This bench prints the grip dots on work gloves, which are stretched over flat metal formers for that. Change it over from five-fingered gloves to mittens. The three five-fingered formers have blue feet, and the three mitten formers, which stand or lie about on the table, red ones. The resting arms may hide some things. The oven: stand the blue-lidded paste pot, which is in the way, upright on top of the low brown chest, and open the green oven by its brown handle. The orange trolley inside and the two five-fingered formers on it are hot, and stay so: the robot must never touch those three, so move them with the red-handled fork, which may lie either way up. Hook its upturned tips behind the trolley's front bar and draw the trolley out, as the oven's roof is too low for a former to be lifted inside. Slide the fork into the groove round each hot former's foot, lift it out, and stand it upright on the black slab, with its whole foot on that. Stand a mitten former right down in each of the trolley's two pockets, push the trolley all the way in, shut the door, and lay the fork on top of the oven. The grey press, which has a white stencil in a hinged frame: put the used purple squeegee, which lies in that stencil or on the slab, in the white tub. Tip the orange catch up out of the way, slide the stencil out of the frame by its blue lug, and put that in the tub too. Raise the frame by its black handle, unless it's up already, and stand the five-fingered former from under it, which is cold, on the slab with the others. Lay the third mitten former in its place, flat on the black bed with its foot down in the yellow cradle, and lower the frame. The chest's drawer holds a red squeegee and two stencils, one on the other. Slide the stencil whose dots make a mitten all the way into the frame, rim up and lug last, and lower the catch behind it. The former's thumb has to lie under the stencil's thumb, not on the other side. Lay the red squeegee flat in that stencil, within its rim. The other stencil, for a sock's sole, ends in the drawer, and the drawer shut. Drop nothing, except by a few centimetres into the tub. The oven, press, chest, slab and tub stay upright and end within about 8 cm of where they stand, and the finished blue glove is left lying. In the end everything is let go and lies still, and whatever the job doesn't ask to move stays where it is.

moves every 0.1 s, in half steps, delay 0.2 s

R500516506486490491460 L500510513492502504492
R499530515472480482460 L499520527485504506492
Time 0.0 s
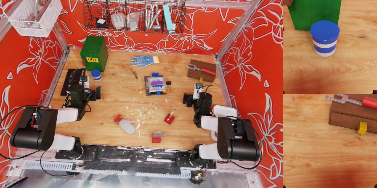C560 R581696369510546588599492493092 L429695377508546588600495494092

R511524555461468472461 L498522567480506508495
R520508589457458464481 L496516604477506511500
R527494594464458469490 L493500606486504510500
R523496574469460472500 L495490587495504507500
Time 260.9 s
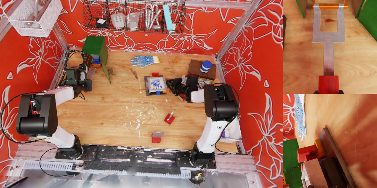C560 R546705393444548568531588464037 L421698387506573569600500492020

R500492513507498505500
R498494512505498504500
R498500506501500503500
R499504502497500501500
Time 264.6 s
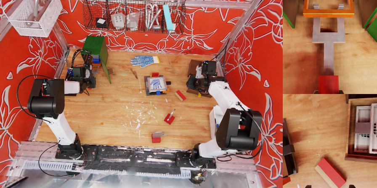C560 R574683375492585553596520482039 L423708399506573568600499492020

R517466474498486474500 L504470508
R509476486501492485500 L501484511504500499490
R506480489501496490500 L497494509
R503480492503496492500 L499494510
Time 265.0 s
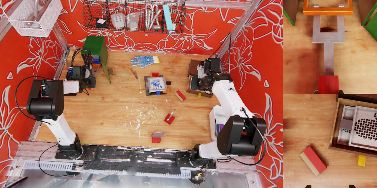C560 R578677370501587549600504492039 L423707398506574567600499492020

R502478494503498492500 L499494510
R502480494505498493500 L501494509
R502480494505498493500 L501494511
R502482494505498493500 L501492511
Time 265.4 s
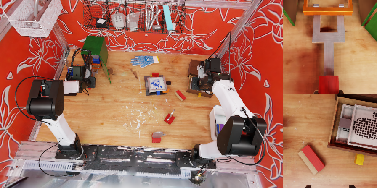C560 R578677370502588548600502492039 L423707398506574567600499492020

R502482494504498495500 L501494511
R502482494504496495500 L501494511
R500482494504496495500 L501494511
R502482494504498495500 L499494510
R502482494504498495500 L499494510
R502482494504498495500 L501494509
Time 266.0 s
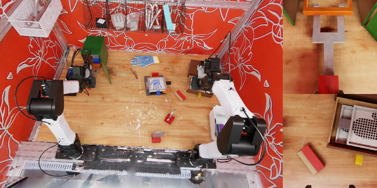C560 R578677370502588548600502493039 L423707398506574567600499492020

R502482494504498495500 L501494509
R502482494504498495500 L501494509
R502482494504498495500 L501488503
R502482494504498495500 L501484496504502499490
R499486496 L499482496506502500490
R501492498 L498480493506502500490
L499476496509502499490
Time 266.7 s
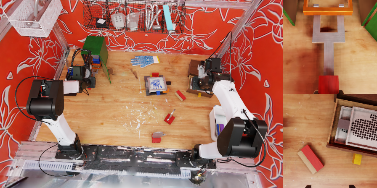C560 R579675369503587549600501493039 L423707398506574567600499492020

L498472499511502499490
L499474497511502499490
L498474493511502499490
L497474484511502499490
